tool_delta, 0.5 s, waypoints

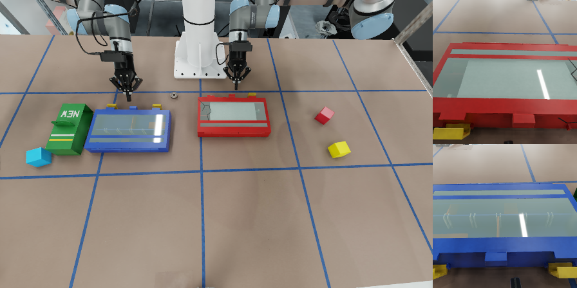R -344 644 505, 1 71 -71, -100 -1 -2, 0. L 122 644 588, 2 70 -71, -100 0 -3, 0. Camera 704, 4 91 42, 100 -5 0

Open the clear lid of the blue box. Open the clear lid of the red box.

R494477500500509500499 L495522500500509500499
